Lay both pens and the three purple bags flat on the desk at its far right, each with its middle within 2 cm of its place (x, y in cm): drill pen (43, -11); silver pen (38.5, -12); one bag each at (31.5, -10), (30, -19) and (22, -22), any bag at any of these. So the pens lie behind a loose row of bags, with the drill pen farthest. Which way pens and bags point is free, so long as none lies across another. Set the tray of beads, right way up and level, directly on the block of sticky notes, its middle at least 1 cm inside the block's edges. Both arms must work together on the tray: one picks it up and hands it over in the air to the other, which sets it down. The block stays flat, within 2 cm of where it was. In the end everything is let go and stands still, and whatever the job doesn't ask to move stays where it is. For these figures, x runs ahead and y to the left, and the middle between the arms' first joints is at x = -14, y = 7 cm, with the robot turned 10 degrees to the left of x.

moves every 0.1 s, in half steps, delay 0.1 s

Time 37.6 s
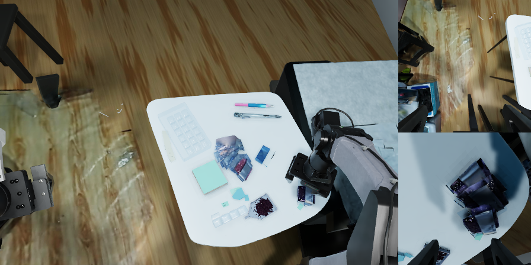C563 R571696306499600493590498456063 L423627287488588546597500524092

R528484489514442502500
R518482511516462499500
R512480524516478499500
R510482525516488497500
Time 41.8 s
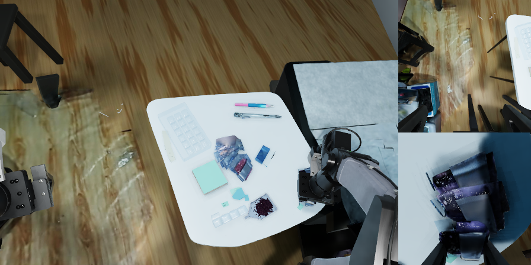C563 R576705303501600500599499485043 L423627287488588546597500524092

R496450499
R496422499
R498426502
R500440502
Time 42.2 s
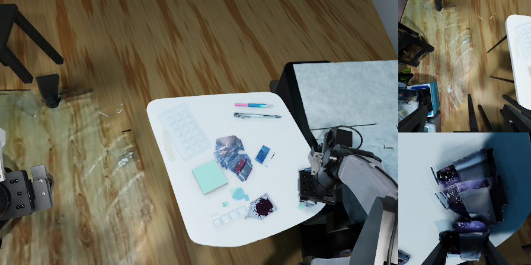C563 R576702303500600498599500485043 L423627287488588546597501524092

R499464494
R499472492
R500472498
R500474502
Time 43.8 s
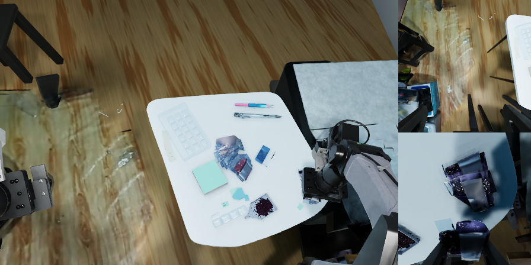C563 R576695303500600499599500485043 L423627287488588546597501524092

R436488588500510500500
R422504601494516501500
R413516605490522502500
R411518607490524500500
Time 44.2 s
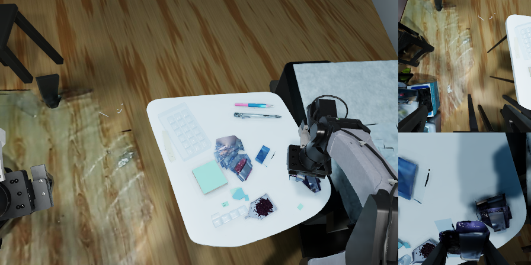C563 R566692319500600503599501486043 L423627287488588546597501524092

R412516609492526499500
R411516607492526499500
R425532590490522500500
R434546575487518498500
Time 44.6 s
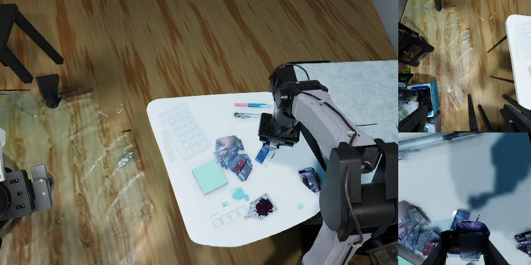C563 R550691342499600505598502478043 L423627287488588546597501524092

R462568535485514497500
R479580510485510497500
R496574489485506497500
R501564492489504498500
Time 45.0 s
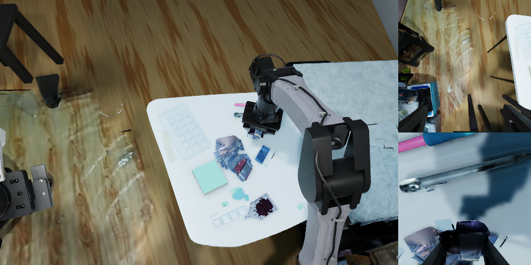C563 R542696350499600502596502473043 L423627287488588546597501524092

R499556494493502497500
R499554496
R499554496
R501554492493502497500
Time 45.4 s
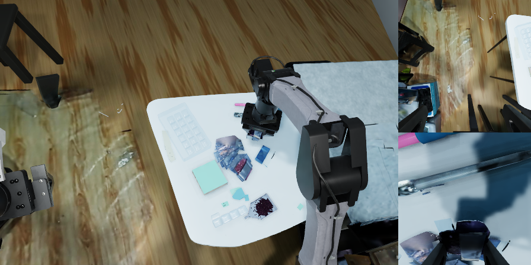C563 R542698350499600502596501472043 L423627287488588546597501524092

R500554490493502497500
R500550490493502497500
R500550490493502497500
R500548490493500497500
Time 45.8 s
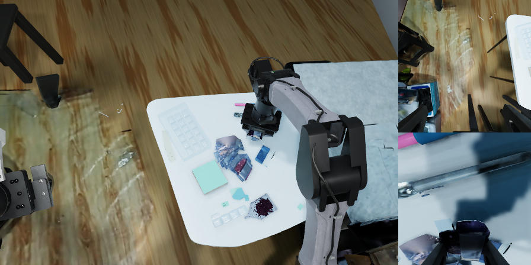C563 R542699350499600502596501472043 L423627287488588546597501524092

R500548490493500497500
R500542490494500499500
R499524494
R498506502
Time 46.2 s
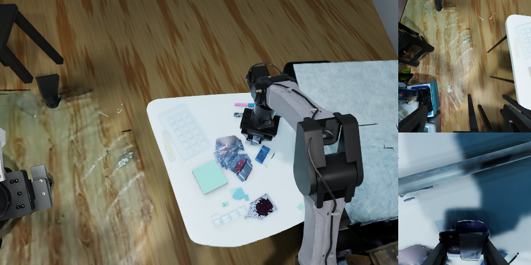C563 R542705349500600498596500472043 L423627287488588546597501524092

R499498504
hold
hold
R500498502500500500514
R500498502500500500514
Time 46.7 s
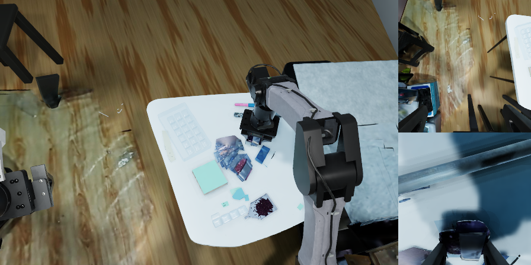C563 R542705349500600498596500472045 L423627287488588546597501524092

R502498502500500500509
R506498501
R506498501
R506498499
R504494499
R504488499
R504474499
R504458499
R504438499
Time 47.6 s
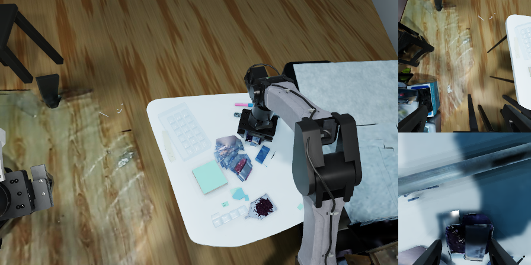C563 R541705349499600499596501472056 L423627287488588546597501524092

R504420499
R525420479500496498500
R545422457500492498500
R581432427500480498506
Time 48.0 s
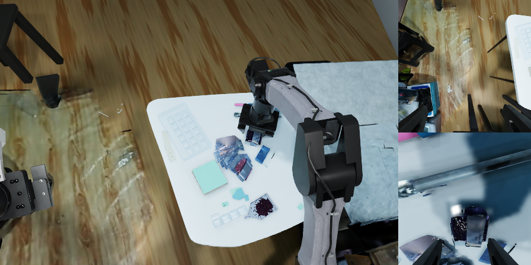C563 R542700350499600499596501473056 L423627287488588546597501524092

R605442404502466498506
R621462393502454500507
R622478399506444499500
R615488415510440500500
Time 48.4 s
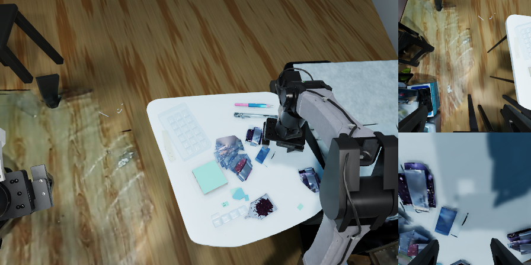C563 R559695333499600494598500483064 L423627287488588546597501524092

R609492426514438500500
R590488446516442499500
R574486459516448497500
R542484484514460498500
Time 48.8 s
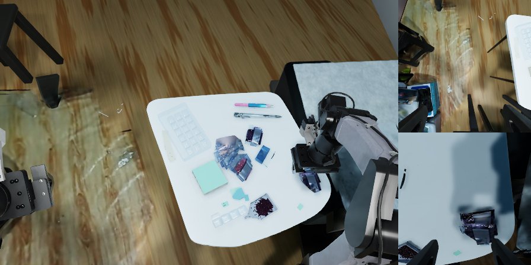C563 R576697318497600493600503504064 L423627287488588546597501524092

R520482498511472496500
R509482506511482496500
R507482505509488496500
R505482505509492496500
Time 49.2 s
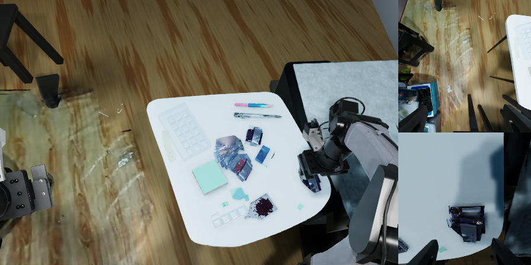C563 R579697317498600495599503516064 L423627287488588546597501524092

R505482503509494496500
R505484503508496497500
R504490501506498497500
R504496499
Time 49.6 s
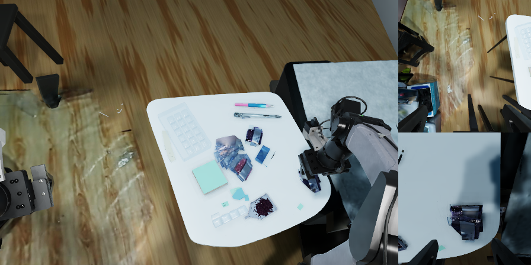C563 R579695317498600499598502519064 L423627287488588546597501524092

hold
hold
hold
hold
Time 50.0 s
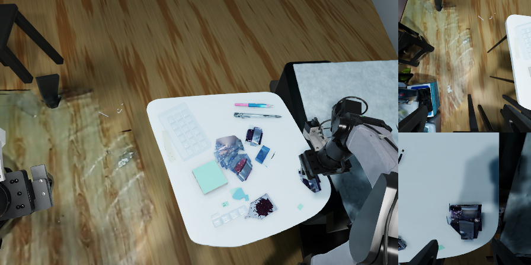C563 R580694317499600499598501519064 L423627287488588546597501524092

hold
R500514500500502500500
R500530498500504500500
R499538496
R500542498
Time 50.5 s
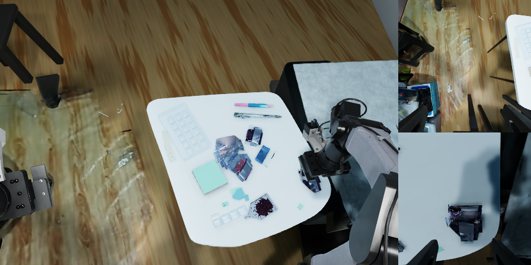C563 R580696316499600500598501519064 L423627287488588546597501524092

R501540504
R501540506
R501538504
R500538502494504501500
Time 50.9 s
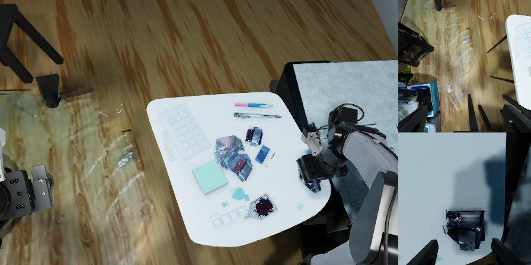C563 R580700316500600502598500519064 L423627287488588546597501524092

R500532500494504501500
R500528502494504501500
R500524500494504501495
R497522496494504503495
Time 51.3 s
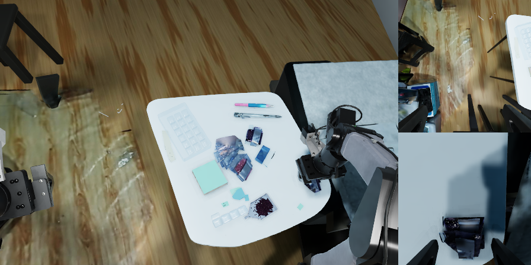C563 R580702317500600503598499519064 L423627287488588546597501524092

R497522494492504503494
R497520494492504503494
R497518494494504503494
R498508498496502501494
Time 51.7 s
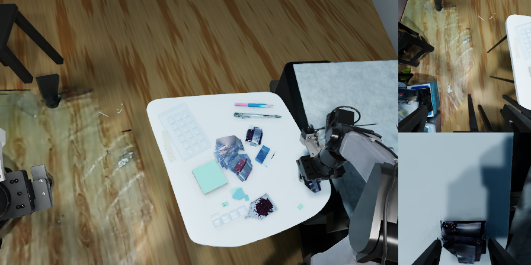C563 R580704317500600500598500518056 L423627287488588546597501524092

R498502500500502500494
R498502500500500500494
R498500500500500500494
R498500500500500500494
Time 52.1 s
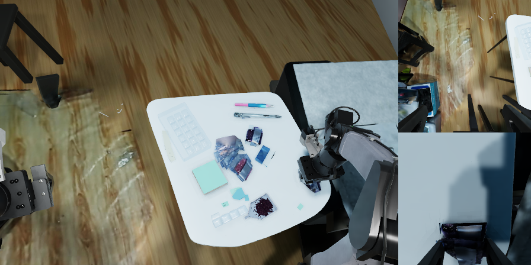C563 R580705317500600500599500517048 L423627287488588546597501524092

R498500500498500500494
R498500500500500500495
R498500500500498500495
R498488500498498500507
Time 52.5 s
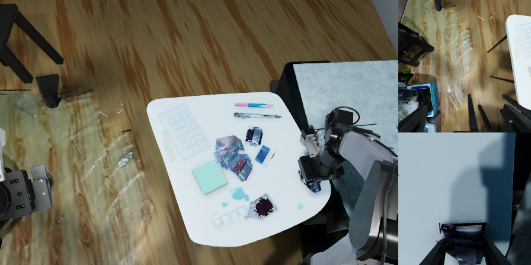C563 R580705317500600500599500516046 L423627287488588546597501524092

R500476500
R500448500
R500422500
R500428500
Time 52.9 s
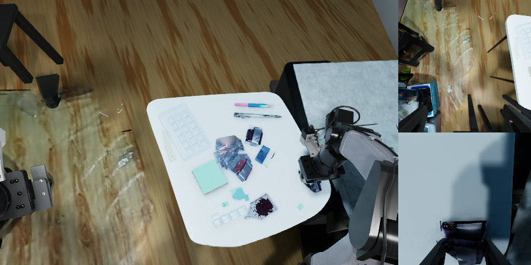C563 R580703317499600499599501516046 L423627287488588546597501524092

R499442496
R496460491
R496468491
R499470496
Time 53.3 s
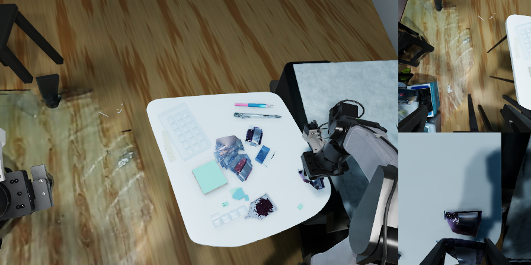C563 R580699317499600498599501517046 L423627287488588546597501524092

R500470500
R500472502
R501480504
R500492500
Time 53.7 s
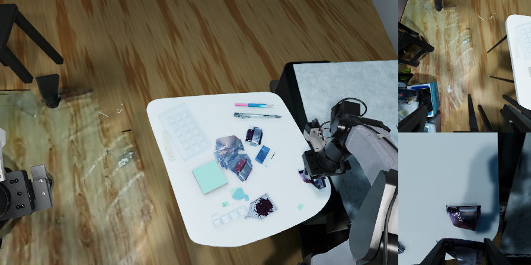C563 R580696317500600499599501517046 L423627287488588546597501524092

hold
hold
hold
hold
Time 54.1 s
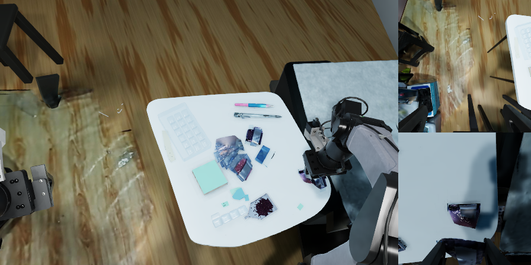C563 R580695317499600499599501517046 L423627287488588546597501524092

R491498528502506500500
R479492554502512500500
R463494592500520500500
R454506608496528503500
R446518611492536503500
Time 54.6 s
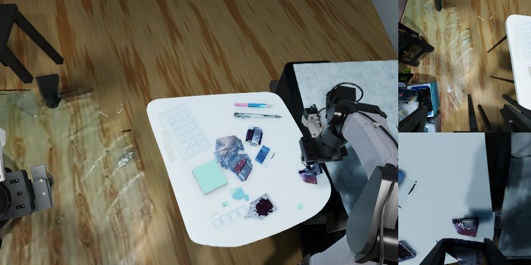C563 R577691328500600504599499513046 L423627287488588546597501524092

R444522609491540504500
R452534594490536502500
R459548576490530502500
R474566535486520502500
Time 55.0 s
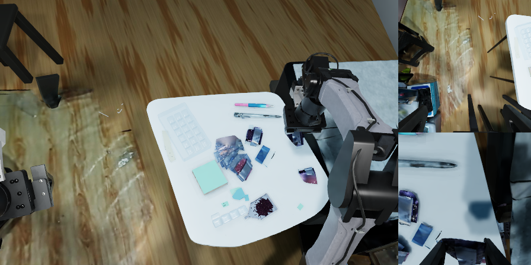C563 R568691349500600505600500500046 L423627287488588546597501524092

R486576513488514502500
R493568497490510502500
R494560499494506501500
R494556501496504501500
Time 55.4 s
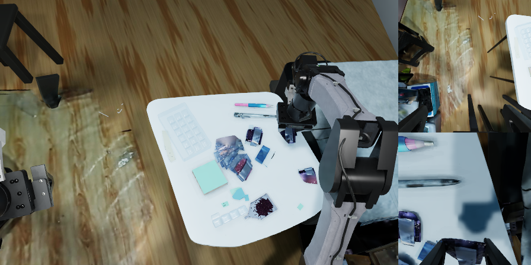C563 R566697352500600501600500494046 L423627287488588546597501524092

R494560501
R496558499
R495554497
R493550497
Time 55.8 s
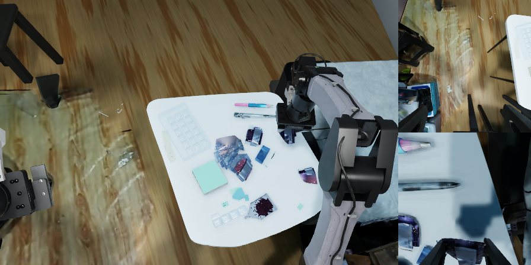C563 R566699352500600501600500493046 L423627287488588546597501524092

R496546499
R496546499
R494546499
R494546499
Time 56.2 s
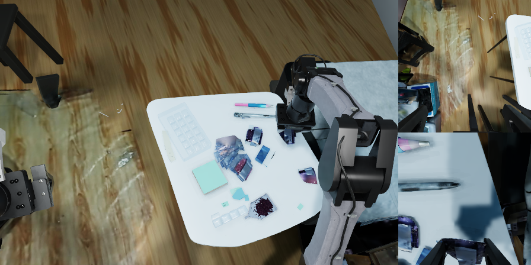C563 R566699352500600501600500493046 L423627287488588546597501524092

R495538497
R496522499
R498506502
R499498504
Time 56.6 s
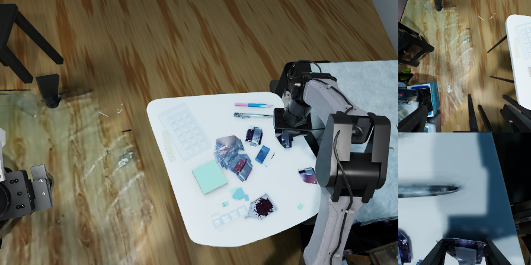C563 R566705351500600498600500492046 L423627287488588546597501524092

hold
hold
R498498500500500500514
R500498500500500500514
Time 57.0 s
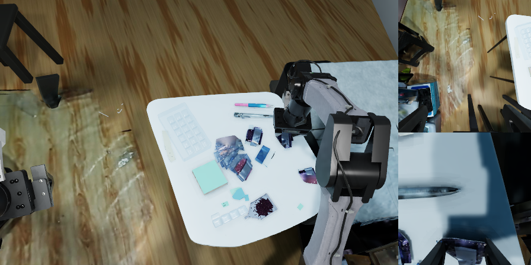C563 R566705352500600499600500492048 L423627287488588546597501524092

R500498500500500500509
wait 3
R500494498
R500488498
R500474498
R500460498
R502438498
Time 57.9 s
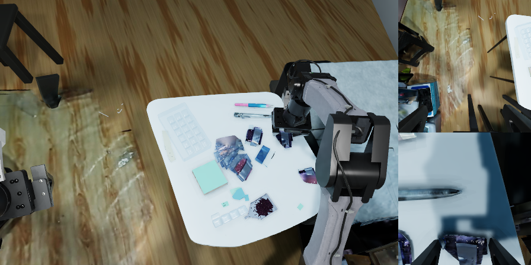C563 R566705352500600499600500492058 L423627287488588546597501524092

R500416500
R510412478500496500500
R522416449500492500500
R538432406500482500506
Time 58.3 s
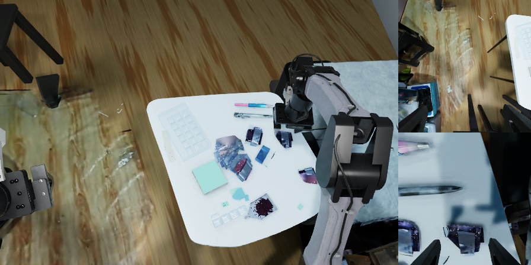C563 R566699352500600499600500493058 L423627287488588546597501524092

R553452377498472500506
R564476369500466500505
R565490387506462501500
R552496418510464500500
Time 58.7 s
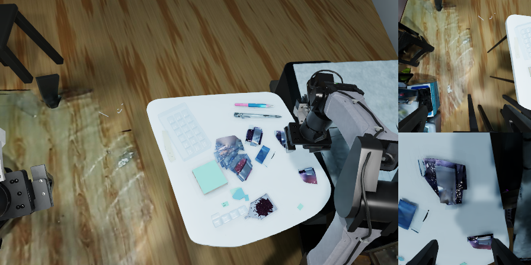C563 R573695331499600494600501502065 L423627287488588546597501524092

R544494441514466500500
R529488479516474499500
R516484499514482498500
R508482513512488498500
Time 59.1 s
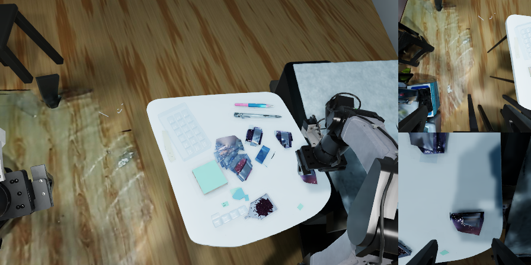C563 R579697319498600494599502514065 L423627287488588546597501524092

R506482511510492498500
R505482507508494499500
R505482507508494499500
R505484505508496499500
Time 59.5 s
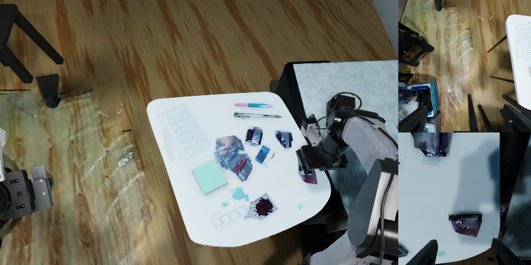C563 R579696320499600496598502517065 L423627287488588546597501524092

R505488505506498499500
R504494501
hold
hold
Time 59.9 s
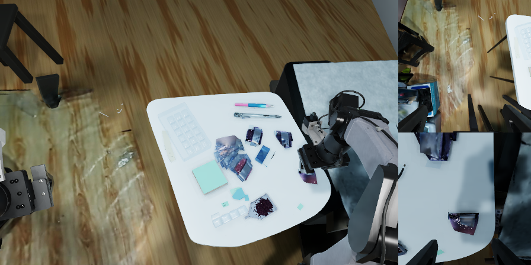C563 R580694321500600500598500519065 L423627287488588546597501524092

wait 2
R498520498
R498538498500504500500
R495548497
R496552501
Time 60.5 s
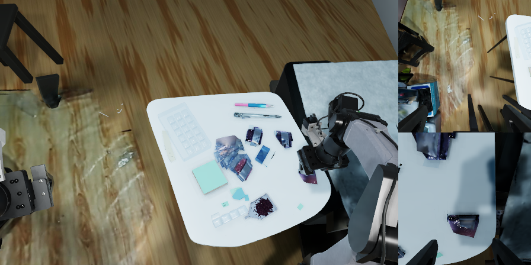C563 R579696320500600500598500519065 L423627287488588546597501524092

R497548505
R497550505
R496546501496504501500
R496540499494504501500
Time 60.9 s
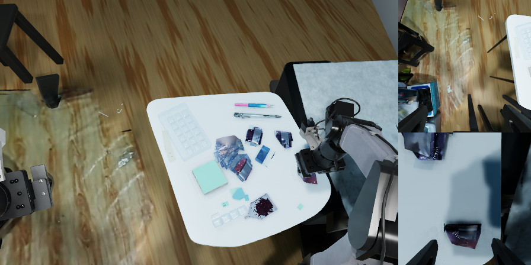C563 R580701321500600502598500519065 L423627287488588546597501524092

R496532501494504501500
R496530501494504501500
R496526499494504501495
R495522497494504501495
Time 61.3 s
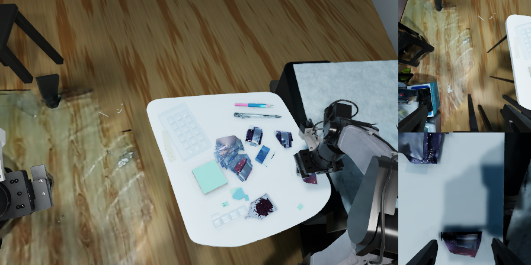C563 R580703322500600502598499519065 L423627287488588546597501524092

R495522495494504501494
R495522493492504501494
R495518493494502501494
R497510494496502501494
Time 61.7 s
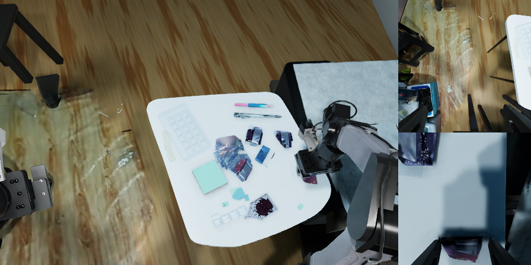C563 R580705322500600501598500517057 L423627287488588546597501524092

R497506496498502500494
R497506494496500503494
R497506494496500503494
R497506494496498503494
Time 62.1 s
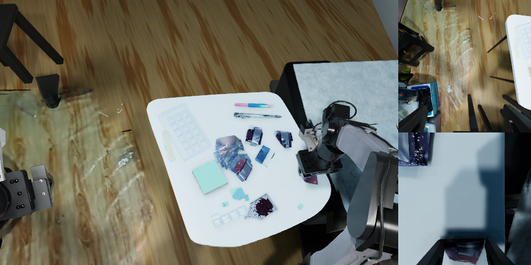C563 R580705322501600501599499516049 L423627287488588546597501524092

R497506494496498503494
R497506494496498503494
R497504494498498502494
R495506495496498503495
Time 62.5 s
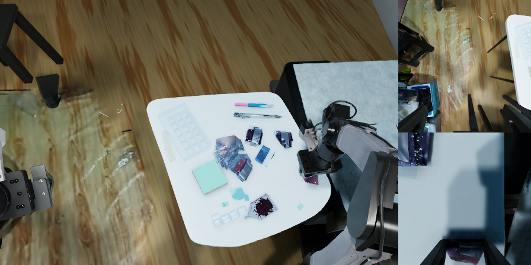C563 R580705322501600501599499516044 L423627287488588546597501524092

R495506495496498503495
R497494494496498503507
R497482494
R497454494
R497426494
